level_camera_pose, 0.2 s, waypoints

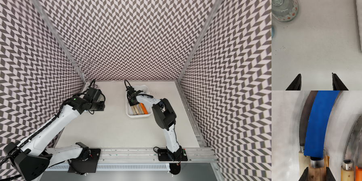R -28 745 446, -12 94 32, 92 -1 38, 22. L -270 595 329, 0 89 45, 100 1 -1, 46. Camera 798, -1 78 63, 100 1 0
R493686362488594532592499538022 L433649332500589545600501499046

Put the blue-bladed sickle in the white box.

R492690362487594532592499539000
